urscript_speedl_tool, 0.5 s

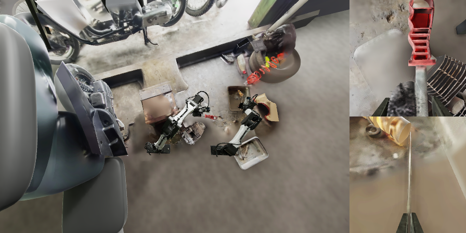R 795 1220 428, 23 76 61, 95 -4 -30, 4. L 226 946 242, 55 82 -15, -12 -10 -99, 50. Camera 1244, 0 98 22, 100 1 0

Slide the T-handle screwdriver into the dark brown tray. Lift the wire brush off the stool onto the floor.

speedl(in_tool([-0.020, -0.002, 0.021, 0.00, 0.00, 0.00]), a=5) # right
rq_move(255) # right
speedl(in_tool([-0.001, -0.002, 0.019, -0.05, 0.00, 0.04]), a=5) # left
rq_move(233) # left
